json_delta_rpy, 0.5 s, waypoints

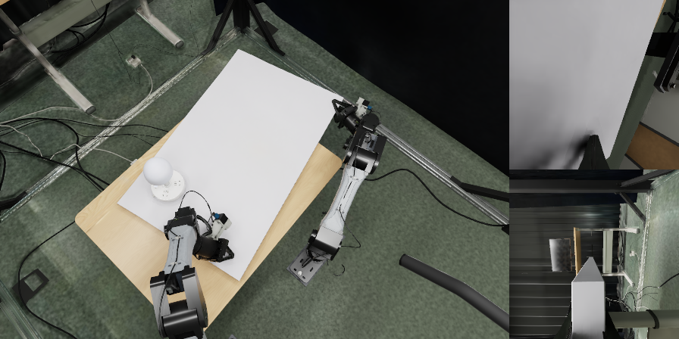R 307 -743 -10, 97 -24 -2, -2 0 -100, 20. L 199 -36 12, -59 -35 -73, -62 -39 68, 0. Camera 56 8 1042, 26 -28 -92, -74 -67 0

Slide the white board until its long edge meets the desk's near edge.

{"right": {"position": {"x": -6.0, "y": 44.2, "z": -0.8}, "rotation": {"roll": 0.4, "pitch": 0.0, "yaw": 7.3}, "grip": 0.00}, "left": {"position": {"x": -14.2, "y": 35.5, "z": -23.9}, "rotation": {"roll": 6.4, "pitch": 0.5, "yaw": -3.9}}}
